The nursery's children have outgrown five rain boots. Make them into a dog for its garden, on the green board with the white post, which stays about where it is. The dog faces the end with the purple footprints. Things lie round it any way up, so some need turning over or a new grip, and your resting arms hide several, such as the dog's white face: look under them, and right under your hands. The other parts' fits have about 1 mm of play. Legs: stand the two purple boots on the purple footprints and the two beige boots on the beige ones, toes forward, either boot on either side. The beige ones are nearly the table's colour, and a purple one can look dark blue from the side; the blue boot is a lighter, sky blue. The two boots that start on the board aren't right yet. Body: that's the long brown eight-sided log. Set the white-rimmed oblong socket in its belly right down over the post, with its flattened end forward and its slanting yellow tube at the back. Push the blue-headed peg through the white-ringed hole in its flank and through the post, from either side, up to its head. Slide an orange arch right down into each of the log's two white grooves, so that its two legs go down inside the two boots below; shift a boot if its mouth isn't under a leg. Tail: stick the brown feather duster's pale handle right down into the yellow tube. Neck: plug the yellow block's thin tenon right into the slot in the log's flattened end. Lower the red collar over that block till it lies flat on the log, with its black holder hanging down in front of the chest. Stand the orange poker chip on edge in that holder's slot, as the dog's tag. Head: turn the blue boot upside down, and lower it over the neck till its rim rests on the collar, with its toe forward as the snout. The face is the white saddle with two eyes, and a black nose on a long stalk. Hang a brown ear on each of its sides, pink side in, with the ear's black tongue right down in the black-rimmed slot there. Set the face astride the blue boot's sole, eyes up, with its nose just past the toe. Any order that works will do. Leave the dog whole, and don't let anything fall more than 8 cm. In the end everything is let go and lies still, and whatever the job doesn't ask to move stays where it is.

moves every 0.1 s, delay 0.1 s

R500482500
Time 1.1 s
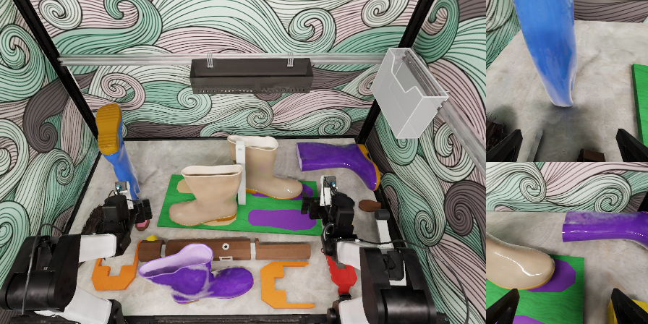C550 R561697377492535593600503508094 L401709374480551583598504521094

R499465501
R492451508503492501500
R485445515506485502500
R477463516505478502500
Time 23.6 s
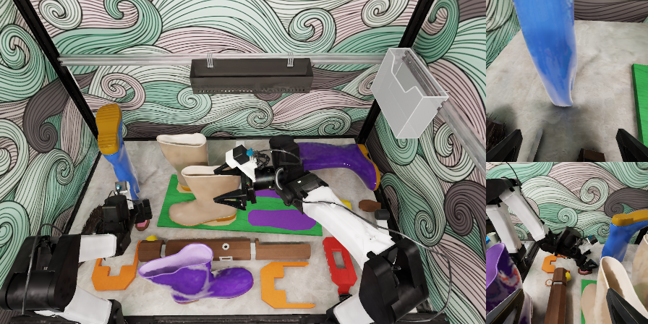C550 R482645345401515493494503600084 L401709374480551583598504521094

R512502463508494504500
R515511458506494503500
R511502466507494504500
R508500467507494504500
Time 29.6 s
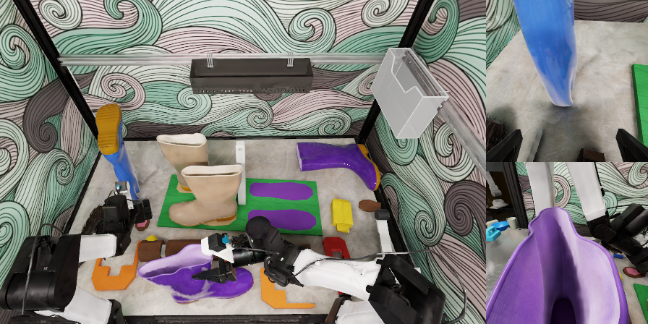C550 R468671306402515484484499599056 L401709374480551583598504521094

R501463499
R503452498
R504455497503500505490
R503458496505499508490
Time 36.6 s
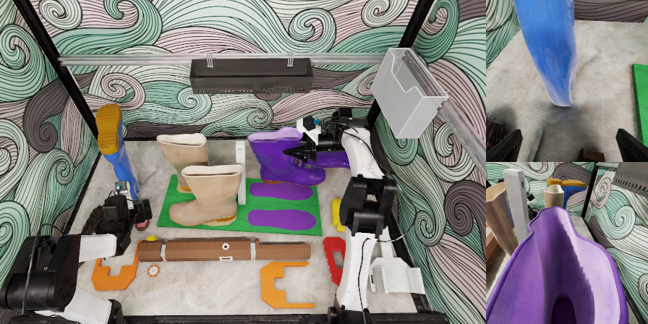C550 R531663399404523515512486598056 L401709374480551583598504521094

R494502486484497512490
R494502486484497513490
R494501487485498512490
R495498487486498510490
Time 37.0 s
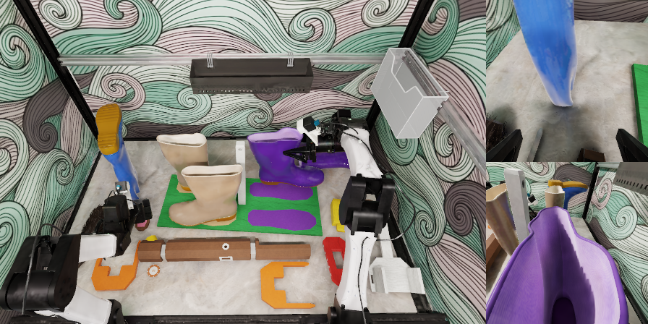C550 R531664398403521513511488599056 L401709374480551583598504521094

R496495488488499509490
R497494489490499507490
R498496492492500505490
R499499493493500503490
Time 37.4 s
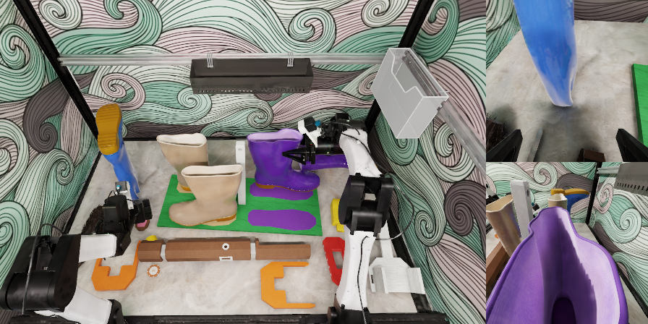C550 R530664397402515511510494599056 L401709374480551583598504521094

R500500495494500501490
R500496497497500500490
R500495499
R500496500
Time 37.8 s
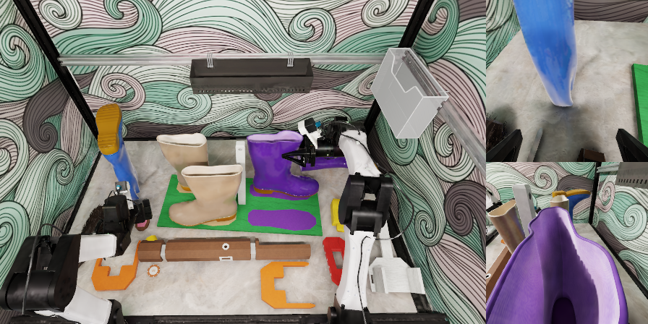C550 R530664395401514510510501599056 L401709374480551583598504521094

R501496501
R500498501
R500498501
hold
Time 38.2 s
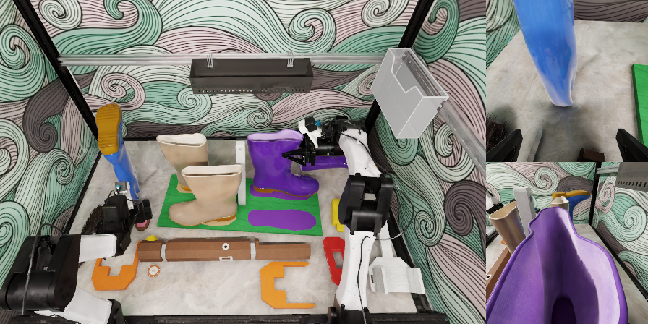C550 R530663395401514510510500599056 L401709374480551583598504521094

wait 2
R500505501
R500508501
R500511501
R500512500
R500512499
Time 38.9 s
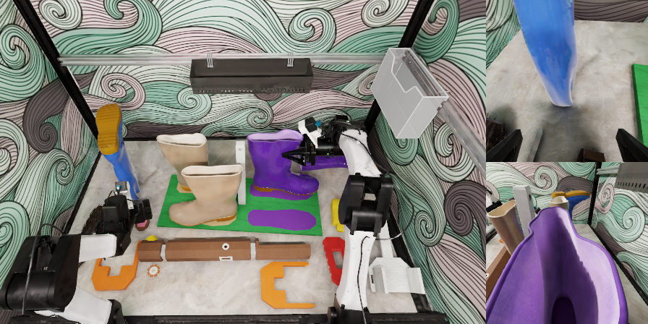C550 R530664396401514510510498599056 L401709374480551583598504521094

R500510499
R500509499
R500508499
R500507499
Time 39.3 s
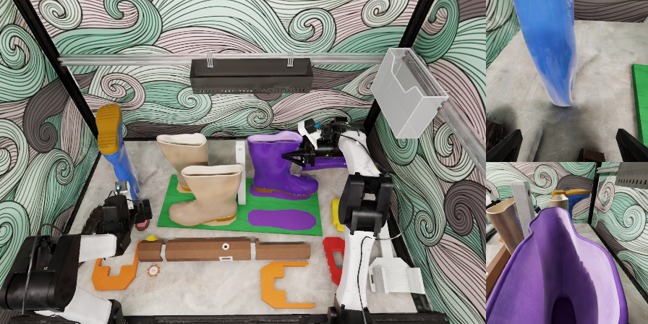C550 R530665396401514510510498599056 L401709374480551583598504521094

R500508499
R500510499
R500511499
R500512498
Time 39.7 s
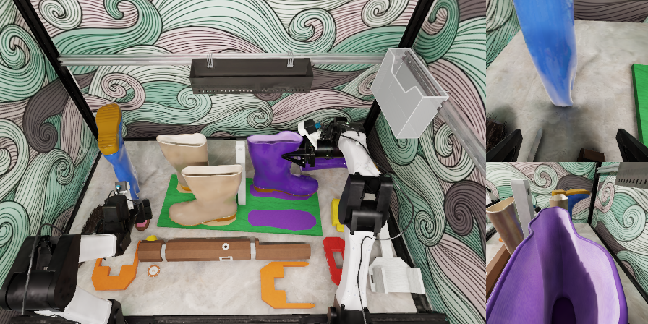C550 R530666396401514510510498599056 L401709374480551583598504521094

R500510499
R500508499
R500506499
R500506499
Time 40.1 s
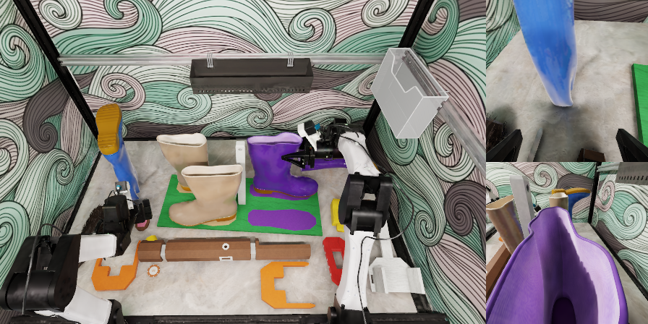C550 R530667396401514510510498599056 L401709374480551583598504521094

R500506498
R500505498
R500503499
R500503499
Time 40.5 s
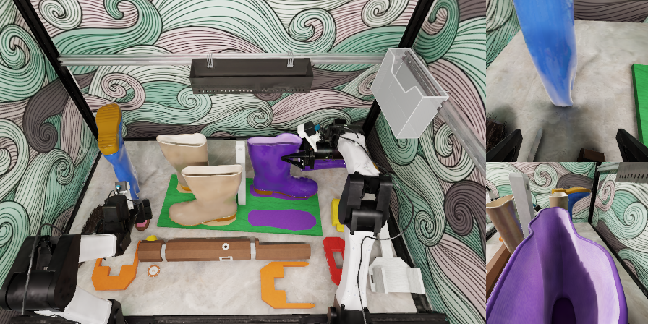C550 R530668396401513510510499599056 L401709374480551583598504521094

R500503499
R500503499
R500503499
R500503499
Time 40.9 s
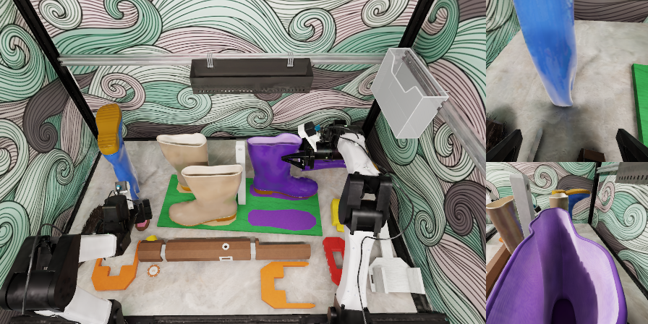C550 R530668396401512510510499599056 L401709374480551583598504521094

R500503499
R500503499
R500502499
R500502499
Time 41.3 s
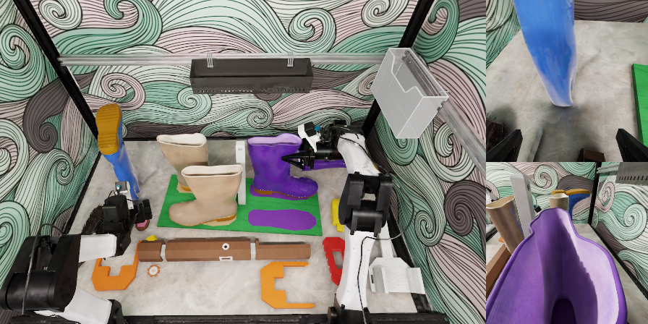C550 R530668396401512510510498599055 L401709374480551583598504521094

R500503499
R500503500499501498528
R500504500499501498528
R500504501499501498524
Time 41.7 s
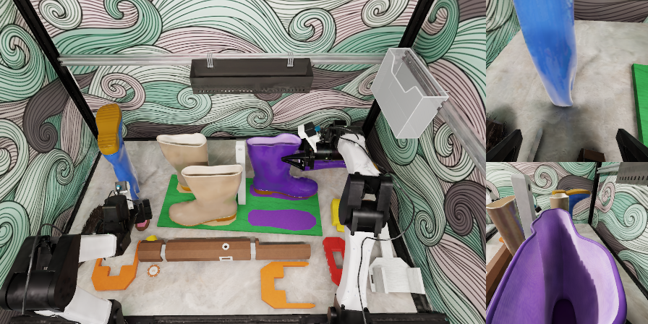C550 R529668395401512510510499599070 L401709374480551583598504521094

R501504504
R501505504
R501506503
R501505503
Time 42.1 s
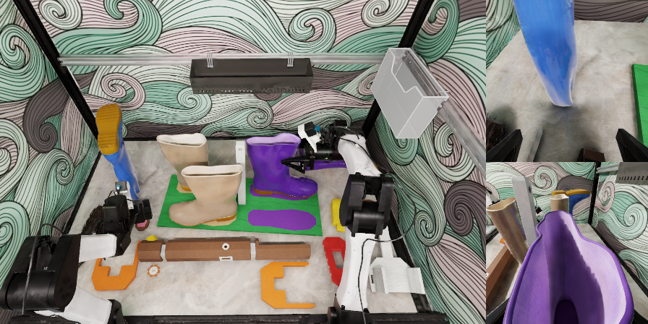C550 R529667395401512511511500599082 L401709374480551583598504521094

R501505502
R501505502
R501505501
R501505501
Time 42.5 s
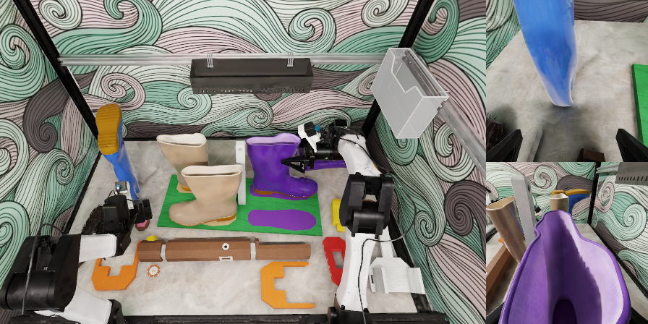C550 R529668395401513511511499599082 L401709374480551583598504521094

R500504501
R500503501
R500503501
R500502500
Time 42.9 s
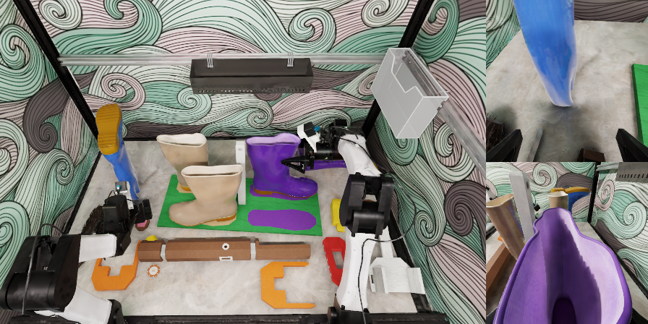C550 R530668395402514511511498599082 L401709374480551583598504521094

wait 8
R504503500 L507493502499505501500
R507506499 L514486503497511501500
R511508499499500500500 L522476504496518502500
R513509500 L529467505496523502500
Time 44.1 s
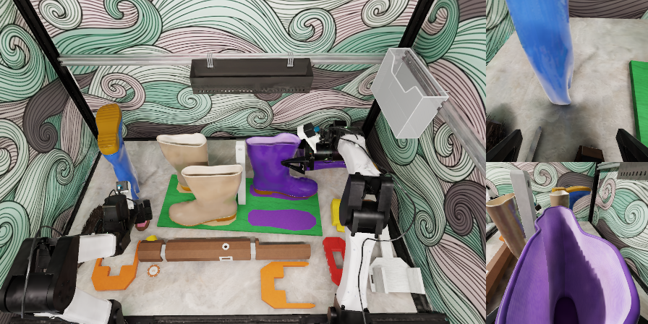C550 R530669395402514510510500599082 L403708374483553583598505517094

R512507500 L532467502495526503500
R510504500 L534472497492527503500
R507501500 L535476493491528504500
R505500501 L536476490490528503500
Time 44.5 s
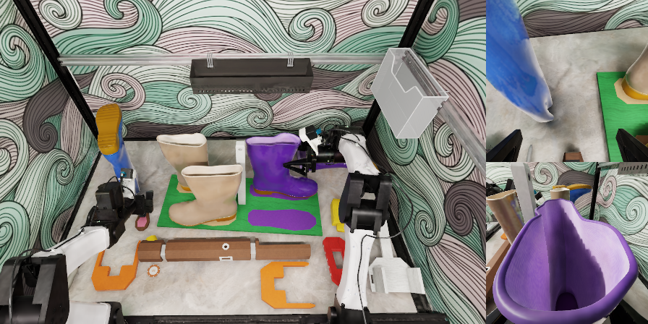C550 R531671394401514510510501600082 L410696377500553585600508495094

R505501502 L536474488491529503495
R505501502 L536472486491529503495
R505501502 L535472484492529503500
R504501501 L535471482492529503500
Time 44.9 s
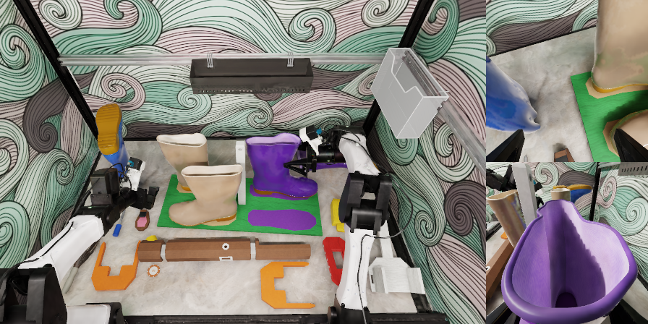C550 R532671394401514510510500600082 L419686377519559579595510469090

R502501501 L535471480492529503500
L535471479493530503500
L535473478492530502500
L534478477491530502500
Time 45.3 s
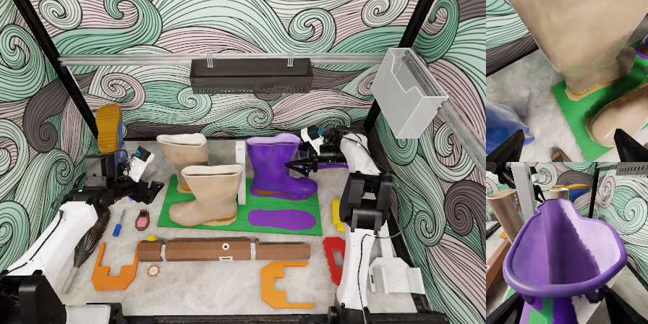C550 R533671395402514510510500599082 L428673375536562570583513445090

L534480476490529502495
L534479474491529502495
L534477473492529501500
L533477472492529501500
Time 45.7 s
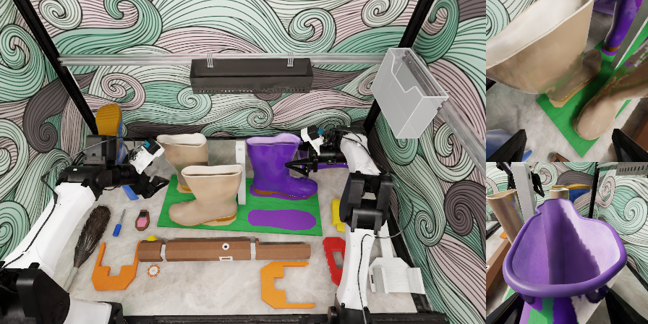C550 R533671395402514510510500599082 L438664372551566555565513425085

L533477472492529501500
L534478471491529501500
L537479474492529500500
L538481476492529500500
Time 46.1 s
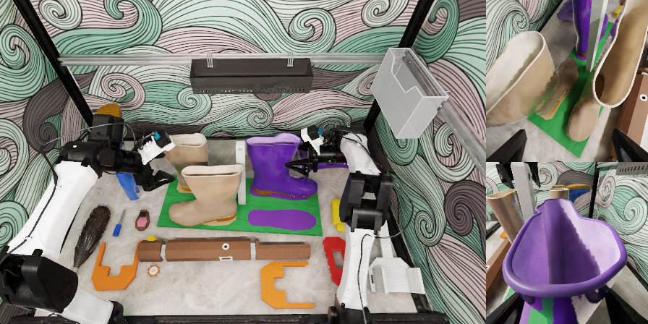C550 R533671395402514510510500599082 L448654369561569539542513410085

L527490479492521499500
L525495481492519499494
L523498482493517499494
L525496487494516498500
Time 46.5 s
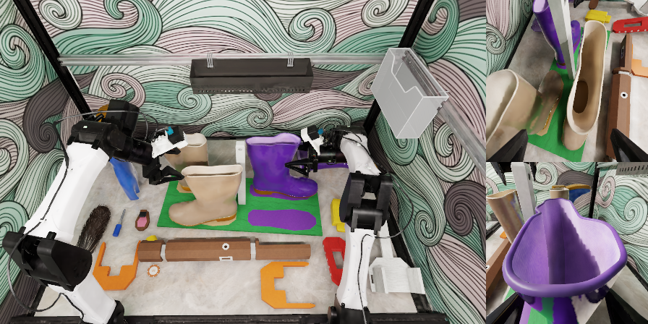C550 R533671395402514510510500599082 L457649367566571524522512403081

L522497487494514498500
L518500488494512498500
L515501489495510498500
L513502490495509498500
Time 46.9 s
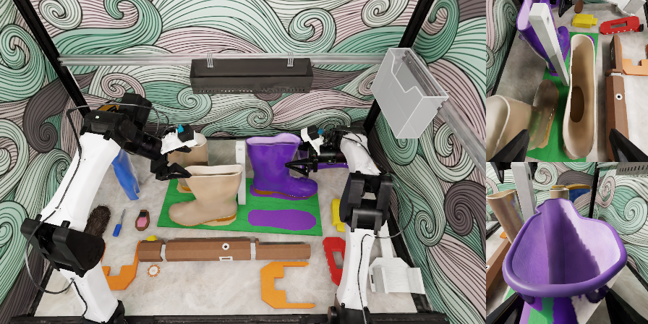C550 R533671395402514510510500599082 L463648367568571515510511401080

L513502491495508498500
L512501492495508498500
L512502492495507498500
L512502491495507498500
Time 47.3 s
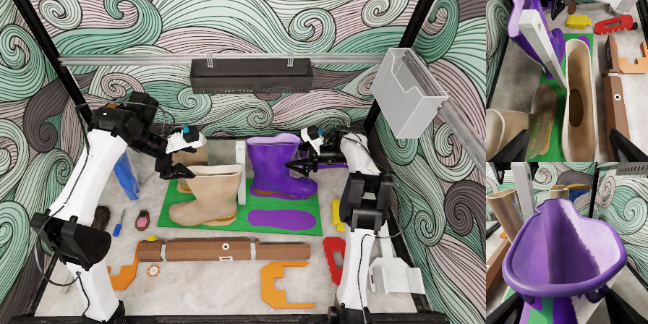C550 R533671395402514510510500599082 L466649368569572511504511401080

L509502490495506497500
L506500491495504497500
L504500491495503497500
L504500492495503497500
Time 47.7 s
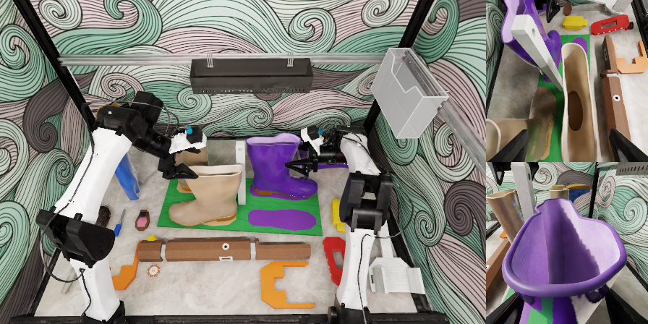C550 R533671395402514510510499599082 L468649367569572508501511401080

L504500492495503498500
L503500492495502498500
L503500494495502498500
L502500495496501498500
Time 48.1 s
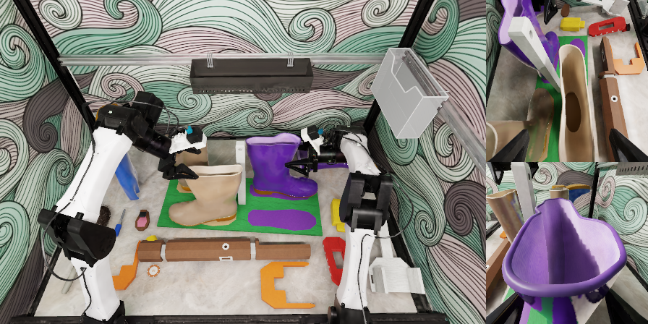C550 R533671395402514510510499599082 L469649366570571506499509400080

L501500497
hold
hold
hold
